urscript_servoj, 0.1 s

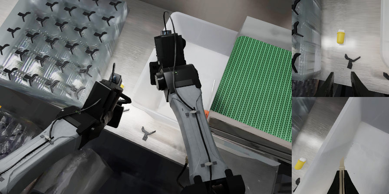R joints 33 139 133 -50 6 5, 515 85 135, 53 22 -82, 44 -90 3, 10. L joints -10 86 50 -25 -14 -9, 352 209 84, 51 15 -85, 8 -99 -12, 34. Camera 151 0 781, 36 15 -92, 38 -93 0
servoj([0.5750, 2.4202, 2.3298, -0.8797, 0.0980, 0.0853]) # right
rq_move(227) # right
servoj([-0.1739, 1.4961, 0.8724, -0.4329, -0.2378, -0.1518]) # left
rq_move(161) # left

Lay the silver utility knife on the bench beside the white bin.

servoj([0.6508, 2.2606, 2.2163, -0.9040, 0.1545, 0.2454]) # right
rq_move(244) # right
servoj([-0.2496, 1.2573, 0.7042, -0.3535, -0.3485, -0.2122]) # left
